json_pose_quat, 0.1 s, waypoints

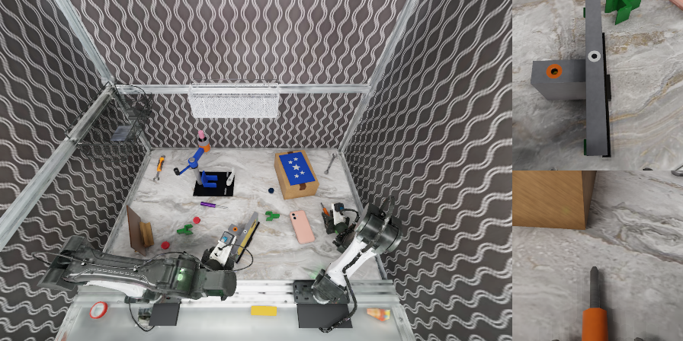R 320 -402 13, 89 24 -39, 26 -97 0, 40. L 95 27 168, 64 -35 -69, -48 -88 -1, 44. Camera -105 -61 883, 62 0 -79, 0 -100 1
{"right": {"position": [0.320, -0.402, 0.013], "rotation": [0.074, -0.827, -0.109, -0.546], "gripper": 0.040}, "left": {"position": [0.095, 0.027, 0.168], "rotation": [0.096, 0.889, -0.231, 0.384], "gripper": 0.044}}

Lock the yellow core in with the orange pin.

{"right": {"rotation": [0.074, -0.827, -0.110, -0.547], "gripper": 0.007}, "left": {"position": [0.095, 0.028, 0.168], "rotation": [0.099, 0.889, -0.228, 0.383]}}
